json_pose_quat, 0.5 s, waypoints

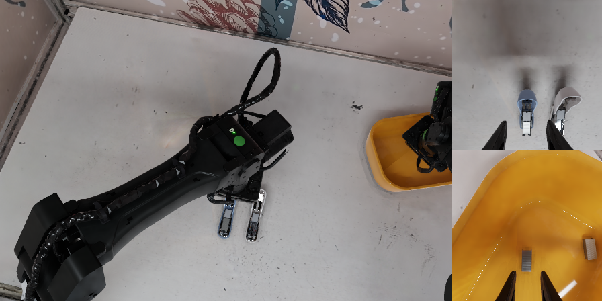R 529 -375 39, 34 -32 -88, -65 -76 2, 28. L 337 27 79, 4 -1 -100, -2 -100 1, 44. Camera 157 5 760, 35 7 -93, 21 -98 0
{"right": {"position": [0.529, -0.375, 0.039], "rotation": [0.092, 0.912, -0.332, 0.222], "gripper": 0.028}, "left": {"position": [0.337, 0.027, 0.079], "rotation": [0.004, 1.000, -0.008, 0.020], "gripper": 0.044}}

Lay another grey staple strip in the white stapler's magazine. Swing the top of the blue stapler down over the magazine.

{"right": {"position": [0.534, -0.378, 0.027], "rotation": [0.089, 0.909, -0.340, 0.225], "gripper": 0.029}, "left": {"position": [0.335, 0.026, 0.055], "rotation": [0.002, 1.000, -0.011, -0.013], "gripper": 0.043}}
